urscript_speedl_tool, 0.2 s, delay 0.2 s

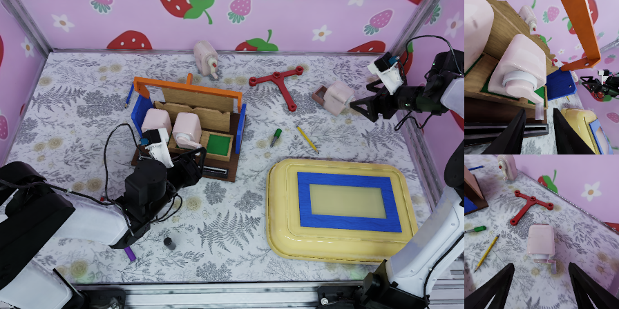R 369 595 500, -56 62 56, 70 -1 72, 80. L -72 617 326, 48 32 82, 69 -71 -13, 39. Camera 696, 2 88 47, 100 -3 0

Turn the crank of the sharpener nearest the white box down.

speedl(in_tool([0.000, 0.000, 0.000, 0.00, 0.00, 0.00]), a=5) # right
rq_move(31) # right
speedl(in_tool([-0.005, -0.027, 0.002, 0.32, 0.01, 0.59]), a=5) # left
rq_move(147) # left
